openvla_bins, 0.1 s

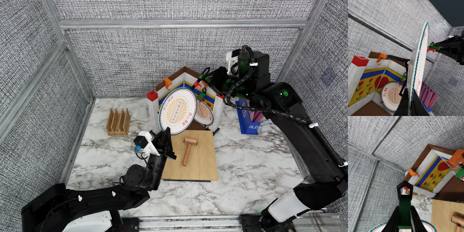R 111 -127 653, -59 -32 74, 65 36 67, 16. L -25 52 667, 29 -90 32, 78 3 -62, 5. Camera 873, 0 -65 -76

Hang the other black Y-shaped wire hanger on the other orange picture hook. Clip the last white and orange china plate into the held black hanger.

127 129 128 128 128 127 0 128 128 128 129 129 128 0
